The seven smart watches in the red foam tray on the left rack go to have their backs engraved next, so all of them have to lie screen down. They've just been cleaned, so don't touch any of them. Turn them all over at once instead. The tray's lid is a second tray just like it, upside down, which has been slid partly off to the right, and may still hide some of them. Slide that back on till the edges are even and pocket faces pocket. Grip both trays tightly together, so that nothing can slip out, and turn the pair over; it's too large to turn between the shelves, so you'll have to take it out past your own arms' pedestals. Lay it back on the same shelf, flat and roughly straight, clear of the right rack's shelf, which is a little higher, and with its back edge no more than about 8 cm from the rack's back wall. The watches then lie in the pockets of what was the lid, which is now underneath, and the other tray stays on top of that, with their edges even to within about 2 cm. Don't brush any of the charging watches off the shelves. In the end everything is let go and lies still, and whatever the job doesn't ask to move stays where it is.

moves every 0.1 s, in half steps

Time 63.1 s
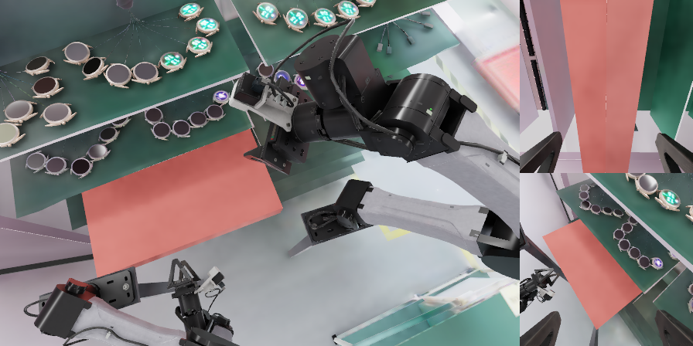C571 R498615311429567522523493597089 L440732263467501594501600500089

done
